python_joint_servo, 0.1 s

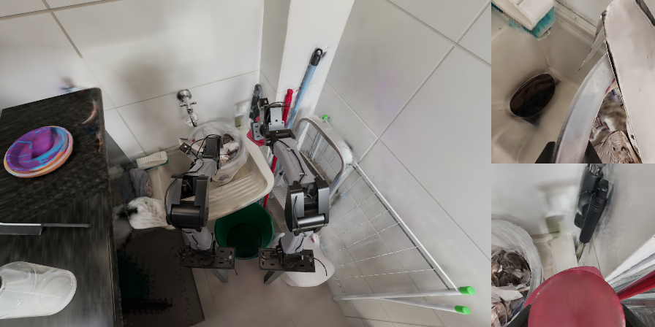R joints 12 95 80 -23 -2 -3, 473 -44 238, 76 20 -62, 26 -97 0, 62. L joints -2 94 52 -16 -34 -55, 377 237 92, 46 55 -70, 85 -51 15, 21. Camera -150 3 939, 53 1 -85, 3 -100 0
right.servo_j([0.204, 1.651, 1.399, -0.407, -0.038, -0.046])
right.gripper.move(0.062)
left.servo_j([-0.030, 1.637, 0.910, -0.281, -0.588, -0.960])
left.gripper.move(0.021)

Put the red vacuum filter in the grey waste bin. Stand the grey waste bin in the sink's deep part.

right.gripper.move(0.021)
left.servo_j([-0.033, 1.687, 0.887, -0.247, -0.609, -0.986])
left.gripper.move(0.000)
